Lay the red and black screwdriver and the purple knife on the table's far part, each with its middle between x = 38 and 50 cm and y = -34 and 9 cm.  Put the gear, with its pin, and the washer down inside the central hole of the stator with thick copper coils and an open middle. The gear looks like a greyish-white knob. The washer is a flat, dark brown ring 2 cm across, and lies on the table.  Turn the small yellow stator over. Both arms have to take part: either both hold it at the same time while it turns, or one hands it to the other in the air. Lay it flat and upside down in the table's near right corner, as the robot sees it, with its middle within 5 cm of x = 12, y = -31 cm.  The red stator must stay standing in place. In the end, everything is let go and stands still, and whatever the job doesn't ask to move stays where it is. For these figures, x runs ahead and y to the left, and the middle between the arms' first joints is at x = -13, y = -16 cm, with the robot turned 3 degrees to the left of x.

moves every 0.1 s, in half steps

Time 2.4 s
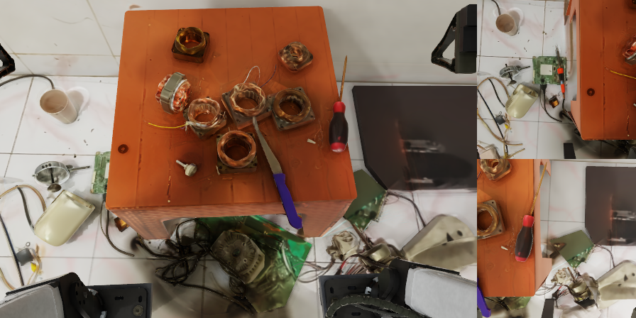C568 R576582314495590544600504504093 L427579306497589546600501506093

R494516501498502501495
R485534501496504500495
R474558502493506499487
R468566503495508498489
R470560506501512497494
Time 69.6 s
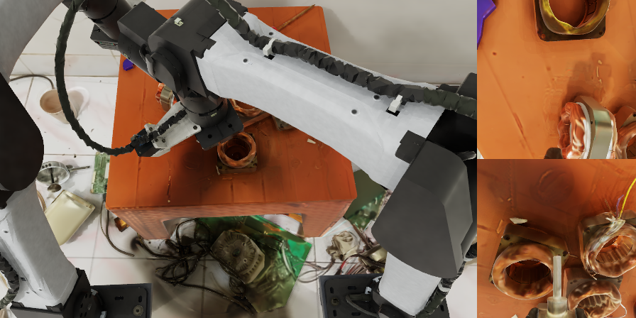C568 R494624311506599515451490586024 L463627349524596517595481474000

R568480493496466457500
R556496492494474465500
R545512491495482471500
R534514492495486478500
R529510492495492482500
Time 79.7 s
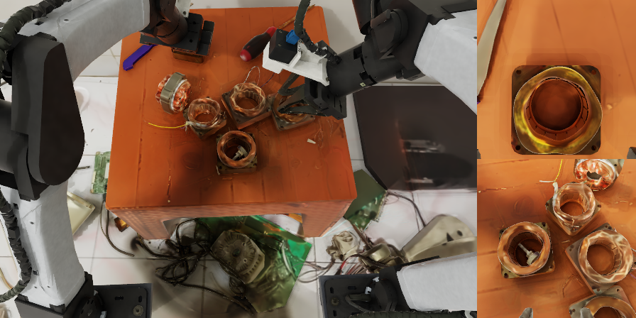C568 R521617320432573504509504600031 L476640367510589544598499480092

L511528539504504500500
L512520541508504498500
L509508536508504498500
L509508531508502498500
L508508529508502498500
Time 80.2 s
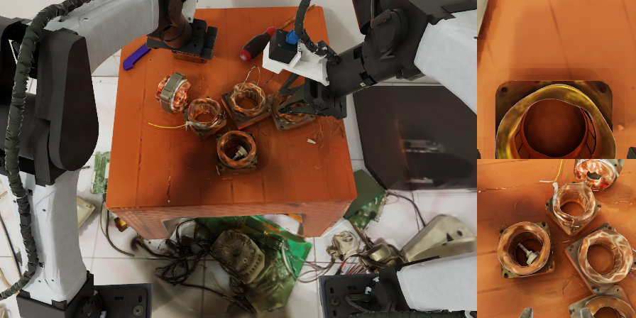C568 R521617320432573504509504600031 L477646370510590543598499479092

L506510530510502497500
L506508526508502498500
L505506524508502498500
L505508522508502498500
L505506522506502499500
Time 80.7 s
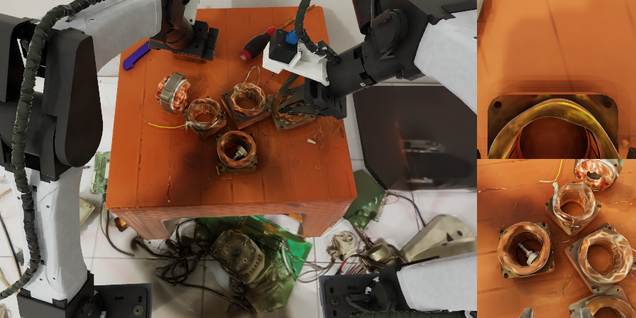C568 R521617320432573504509504600031 L478648372510589545598499479092

L504510521506502499500
L503514519
L504508521506502499500
L503504519506502499500
L504500516
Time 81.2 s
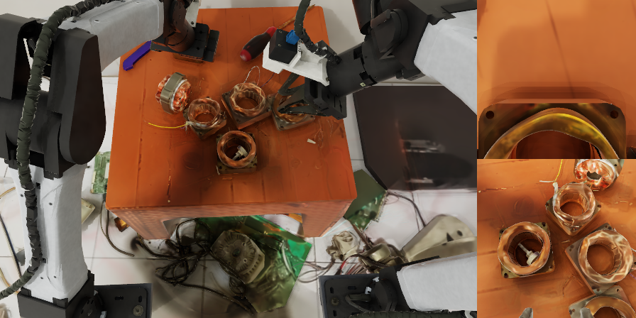C568 R521617320432573504509504600031 L478651372510589545598499479092

L503500514
L503498514
L503498514504502500460
L502500513504502500460
L501498511502502499460
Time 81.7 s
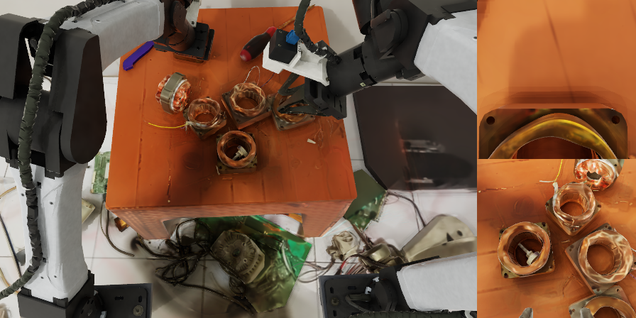C568 R521617320432573504509504600031 L478651373510588546598500478071

L502498508502500499460
L502498508502500499460
L502498504502500499460
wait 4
R502498508500506504500 L501480502
R503496514498510510500 L501462502
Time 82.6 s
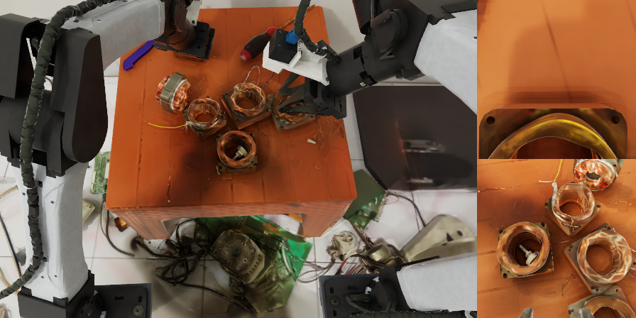C568 R521616320432573504509503600031 L479651374511588546598500478071

R505492527496520518515 L502440499501500497490
R506490535493530526515 L505418497500500496490
R506490535490536534520 L518410487492496484490
R503488532488538539512 L529408477485494474490
R503478532492540542518 L537414463476490465490
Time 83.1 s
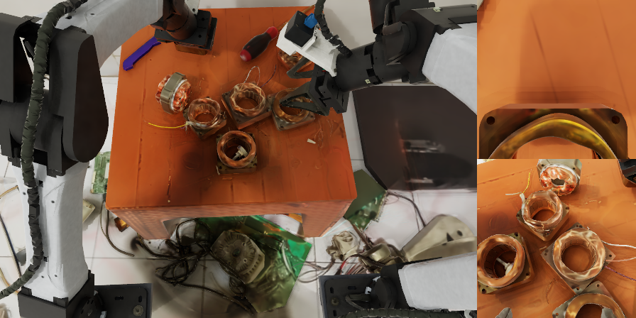C568 R524618327425565516528509596059 L481643373516590540597492478071

R503466532496540545512 L542424450469490462490
R503460528498542546518 L545432442463488458490
R505460527498542546513 L546440436461488457490
R505460522498542546519 L549444433458488456490
R505460524500542545512 L549444433455488455490
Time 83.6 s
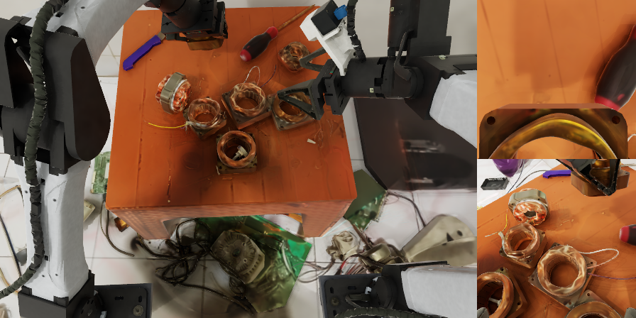C568 R526616331420549535550521584088 L490634366535591524594467488071

R507458519500534549508 L549440433457488455490
R510456515500526554500 L550436435456488453490
R513454507499520556500 L548434431456488453490
R511452499500514558500 L549428433456488453490
R510450488501512560500 L550426435455490451490
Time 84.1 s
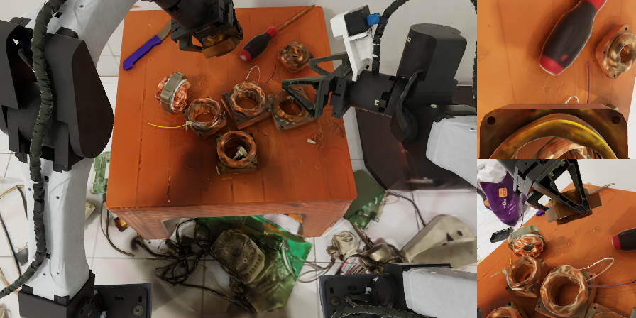C568 R529615332417528548556543571093 L498629357554584507584445504071

R511448481503510559500 L550424435455490451490
R512448474503510559500 L552420434456490448490
R512448471502510557500 L552422434454490449490
R493450486504506547500 L552418429453490447490
R477450503507504537500 L553410428455490446490
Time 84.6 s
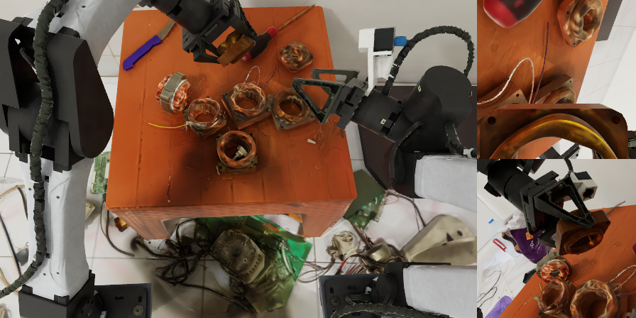C568 R530613329416505554544563564093 L506626350572569493568432525071

R479454506512504523500 L542410441467492456490
R487464502510504515500 L538392447476492456490
R501470502511506508500 L539378453482494455490
R504482500507506505500 L541378448482496455490
R504488500506506504500 L536388455486498462490
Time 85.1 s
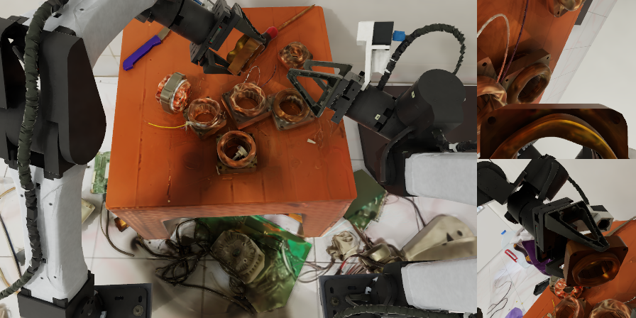C568 R528609330416497554540564566093 L510622345582556488555427541071

R504490500504504503500 L532398457487500466490
R502494499 L527404460488500468490
R501500497 L524406459488500468490
L523404457489500470490
L524400459489502470490
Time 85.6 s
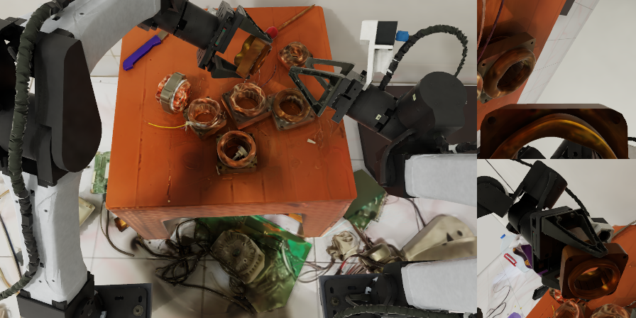C568 R528608330417496555540564566093 L513620342587548488547427549071

L524398459491502469490
L522400460492504471490
L516408461494504474490
L512412467497504477490
L508416467498506479490
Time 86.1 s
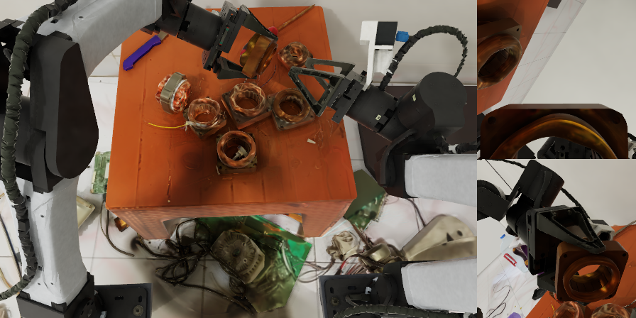C568 R528608330417496555540564566093 L515618341589543487543426552071

L508416467499506480490
L506416468500506482490
L506418468500506482490
L507422470500506482490
L504438473499506485490
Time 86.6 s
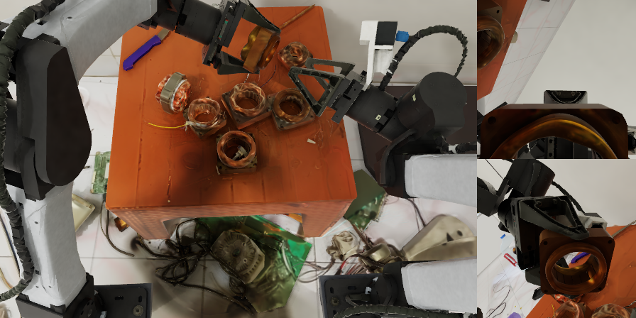C568 R528608330417496555540564566093 L516611339592538487539423551071

L504464480497504490490
L502490490496502496490
L499508498
L498510501
L499510503
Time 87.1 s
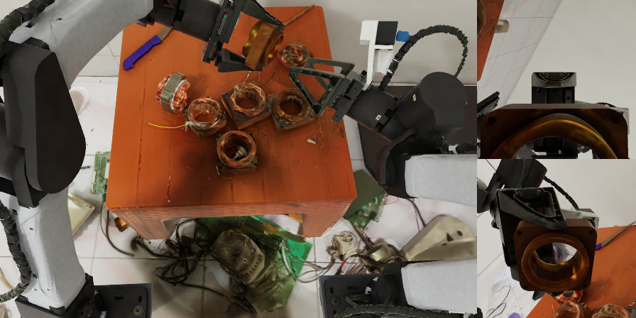C568 R528608330417495555540563566093 L516607337593534485537423552071

L499508503
L500508504
L500506504
L500506504
L500506504
L500506504
L500506504
R487496509 L500506504
R475494517502498499500 L500504504
R463490530503498501500 L499504503
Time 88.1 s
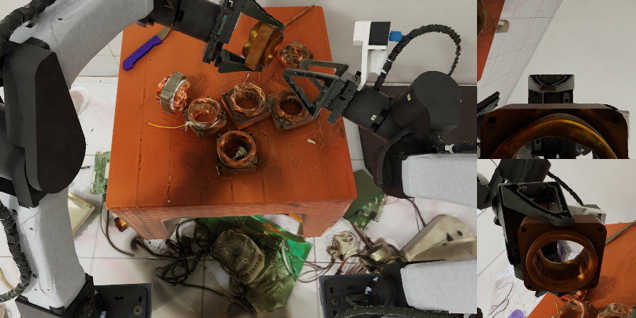C568 R525607329415496553539563567093 L516607337593534485537423552071

R463488543503500501500 L499504503
R467496546 L499504503
R470500542 L499504503
R472502541498506501500 L499506503
R475502539498506501500 L499504503
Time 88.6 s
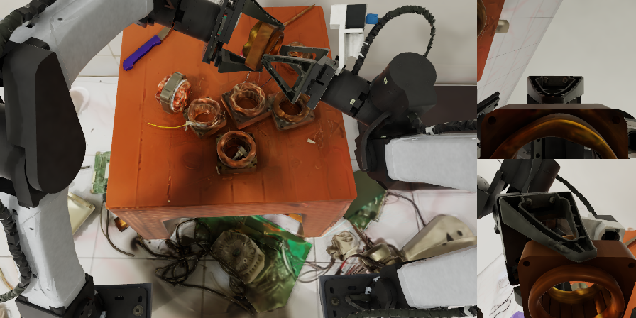C568 R517606334414495551537563569093 L516607337593534485537423552071

R482504536497506499500 L501504502
R487504531497506499500 L501504502
R486502530500506500500
R483502529 L503502496
R483500529 L505500493
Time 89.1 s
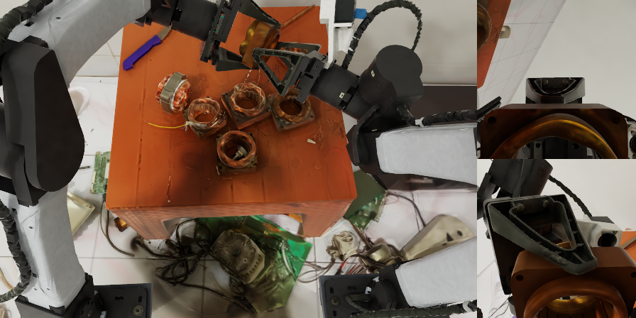C568 R514607337415496552538564567093 L515608339592536488537423551071

R488496524 L508496489
R485494523 L510494488498504496490
R481492525 L511494486496506497490
R480492523 L511494486496506497490
R484492522503502501460 L512492483496506496490
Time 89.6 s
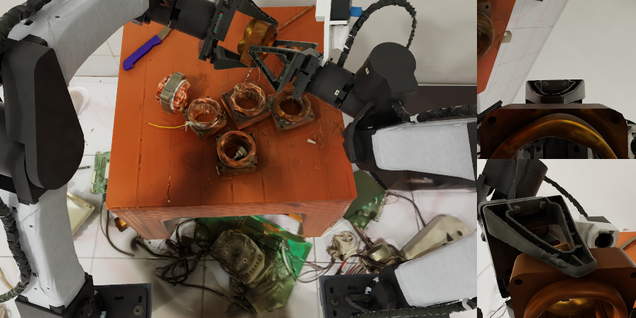C568 R514608339416497555540565565084 L514609340592537489537423551071

R487492518504500500460 L513492482497506495490
R483482511507496501460 L512492483498506496490
R481478507510494502460 L514490484499506494490
R482478509510496502460 L514490484499506494490
R482478509510496502460 L514490484499506494490
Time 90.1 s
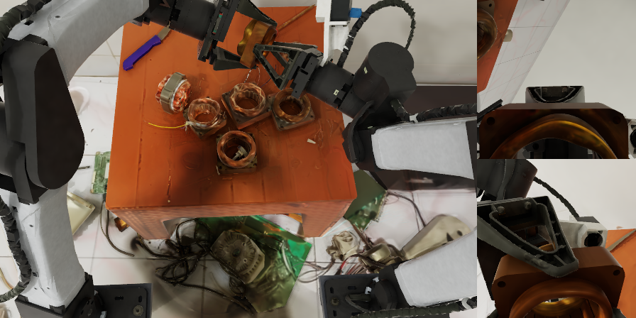C568 R514609340417499556541566563066 L514609340592537489537423552071

R482478509510496502490 L514490484499506494490
R482478509510494502490 L514490484499506494490
R482478509510494502490 L514490484499506494490
R482478509510496502490 L514490484499506494490
R482478509510496502490 L514490484499506494490
R482478509510496502490 L514490484499506494490
R482478509510494502490 L514490484499506494490
R482478509510494502490 L514490484497506495490
R482478509510496502490 L514490484499506494490
R482478509510496502490 L514490484499506494490
R482478509510496502490 L514490484499506494490
R482478509510494502490 L514490484497506495490
R482478509510494502490 L514490484497506495490
R487480506510496502528 L514490484499506494490
R493482504510496502528 L514490484499506494490
R496484502510496502525 L512490485500506496490
R505488502510496502500 L496494497
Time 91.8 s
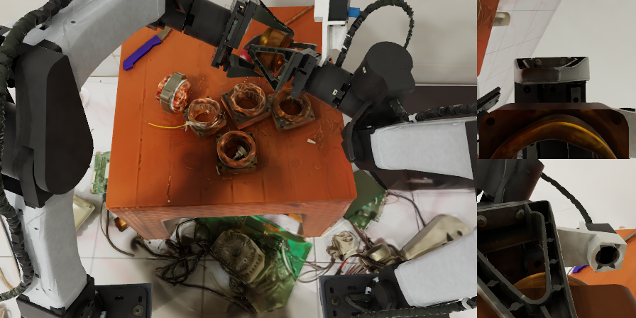C568 R513608339416498555541565564093 L520607334592534481539423551071

R512492501508498503500 L473500522504492503490
R513494500508498503500 L463504534506488504490
R514498502 L471504528506490504490
R510502502 L488504513506496504490
R507502501 L504504503506500504490
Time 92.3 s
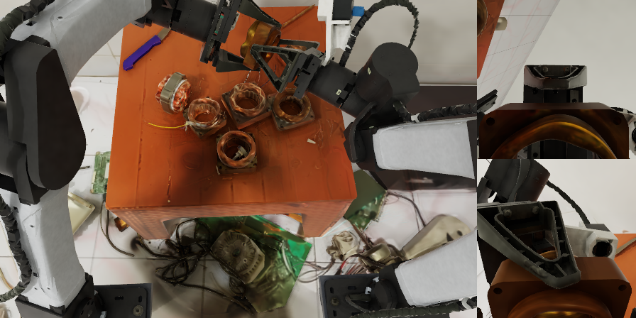C568 R514607339416496553539563567093 L515607337593533485536423553071

R506504504 L506504499504500504490
R506504504 L506502499
R506504504 L506502499
R506506504
R504506503
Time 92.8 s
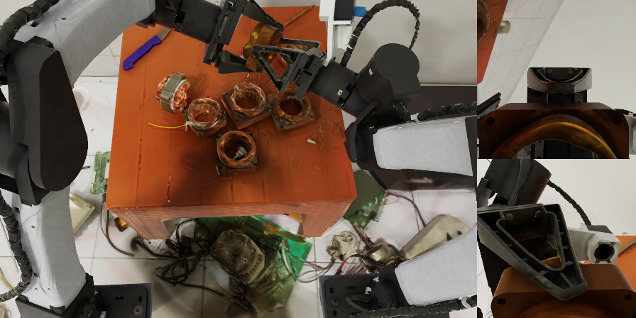C568 R515607339416495553539563567093 L516608337593535485537423552071

R501504502
L497496499
L499496498
L499494498
L498494501
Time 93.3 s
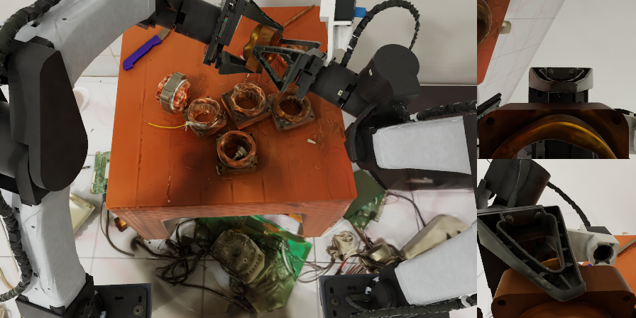C568 R515607339416495553539563567093 L516609337592535485538423552071

L498492501
L498492501
R495502503 L500494500
R489504505500498500500 L500494500
R489504505 L500494500
R488498508503496501500 L500494500
R483490511506496504500 L498494501
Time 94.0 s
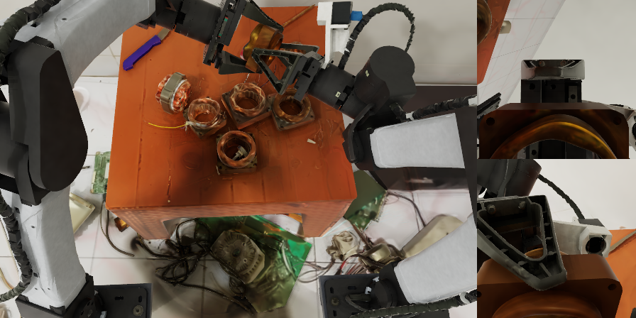C568 R515610340416497553539565566093 L516608337592535485537424552071

R483486511508496503500 L500494500
R486484507508496503500 L500496500
R490480503507498501500 L500496500
R492478502507498501460
R492480502505498502460
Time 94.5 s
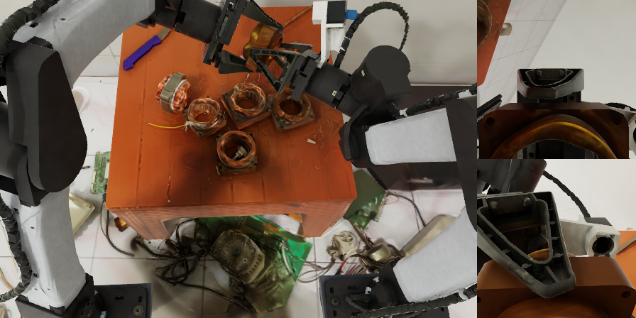C568 R513610340414495551536564568074 L516608337592536486538423552071

R496486506503502501460 L501496497
R498490510503502501460 L501496497
R501490511503504501460 L501496497
R500490509503504501460 L501496497
R502492508 L503496496
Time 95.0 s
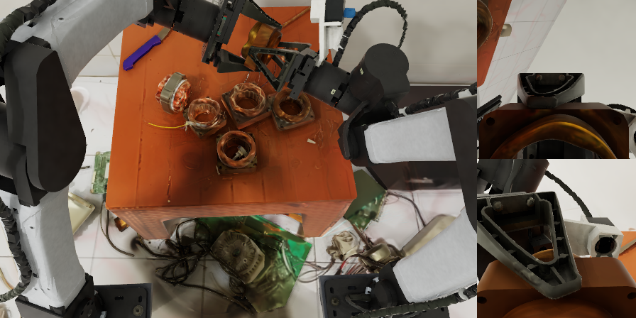C568 R512609340414495550536564569071 L516608338592536486538423552071

R504492507 L503496496
R504492507 L504498496
R503494505 L504498496
R503494505 L504498496
R503494505 L504498496
R503494505 L504498496
R504494504 L503500496
R504494504 L503500496
R503496505 L502500495
R503496505 L502500495
R503496505 L502500495
R504498504 L502502495
R504498504 L503502496
R502498504 L502502495
L503502496
L503502496
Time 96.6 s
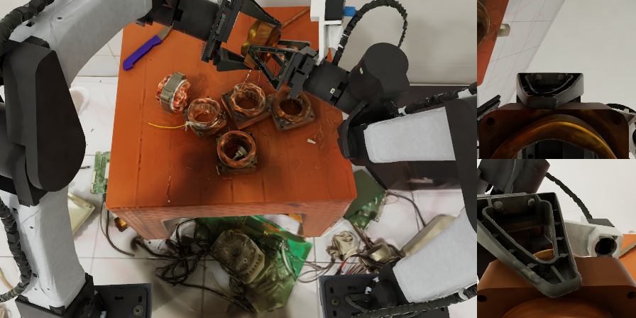C568 R512609340414494550536563569071 L516607338593535487537423551071

R504498503 L503502496
L503502496
L503502496
L503502496
L503504496500502500523
L503504496500502500523
L503504496500502500521
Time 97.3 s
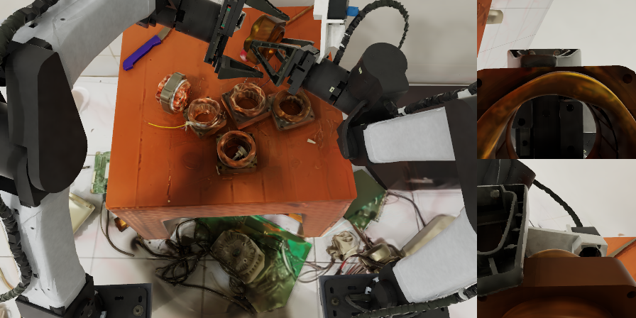C568 R513609343418495557541565565071 L518605335594529481535422552092

R490494485502488499490 L492520515505494511500
R486490476506482499490 L480528528505488515500
R485488474506482499490 L480528528505488515500
R486488476508482498490 L482528527505490515500
R487488479507484501490 L488526522505492513500
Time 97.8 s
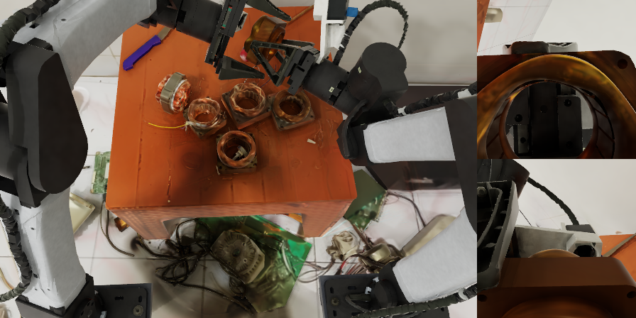C568 R513610342417496556540566564071 L518605335594530482535422552092

R489488483507488501490 L477516516504494512500
R494488487507492501490 L466506513502496508500
R508492485504496500490 L444494513
R520498481501500497490 L429490511
R527506478491504491490 L436502474493502504500
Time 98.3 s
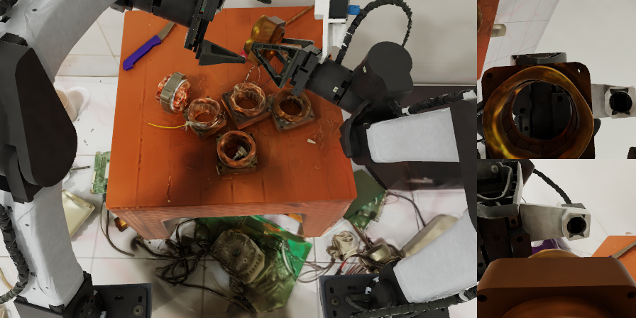C568 R514607340415494552537563568071 L508600340593534489535419547092

R528522470478508484490 L449520438490504503500
R518534473473508482490 L471532425484506504500
R516552474467510479490 L481514413489506501500
R518570478459512476490 L484498414
R522580478453516474490 L482500406
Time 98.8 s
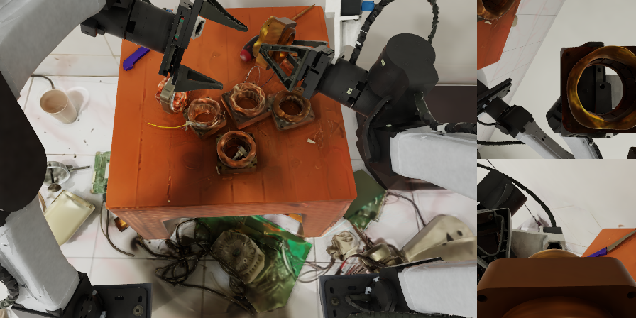C568 R517604336416504554544564563071 L501603326592535486538423551092

R526580476453518472490 L482504406
R527578473452518471490 L481506409
R526578471452516471490 L478510412
R526574471454516472490 L476510413
R524564472456516471490 L476510413
